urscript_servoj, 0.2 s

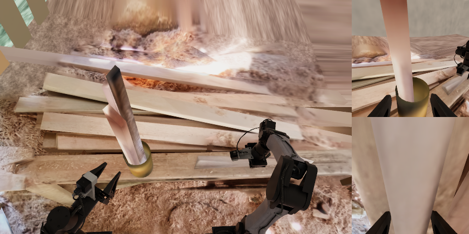R joints -19 109 68 -52 2 -109, 303 -403 15, -4 0 -100, 100 0 -4, 57. L joints -34 11 16 -3 0 -2, 206 167 261, 83 -56 3, -56 -83 3, 55. Camera 8 5 979, 48 -7 -88, -4 -100 6
servoj([-0.3279, 1.8949, 1.1925, -0.9003, 0.0296, -1.9036]) # right
rq_move(97) # right
servoj([-0.5997, 0.2005, 0.2858, -0.0473, 0.0010, -0.0338]) # left
rq_move(101) # left

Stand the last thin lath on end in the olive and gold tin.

servoj([-0.3251, 1.8994, 1.1893, -0.9023, 0.0332, -1.9070]) # right
servoj([-0.6022, 0.1849, 0.3102, -0.0835, -0.0069, -0.0333]) # left
rq_move(99) # left
